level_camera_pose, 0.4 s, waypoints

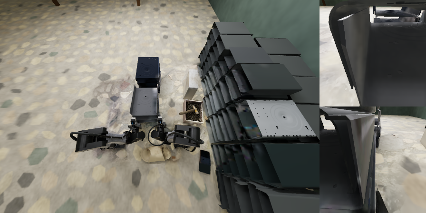R 4 774 234, -8 18 98, 100 -2 8, 6. L -201 780 224, -3 20 98, 100 -1 3, 6. Camera 853, 1 91 41, 100 -1 0
R501694308492518598600498508006 L450695306497520598600499503006

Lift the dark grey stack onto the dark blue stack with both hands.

R501672309496513599600501504000 L450672306492511599600502508000
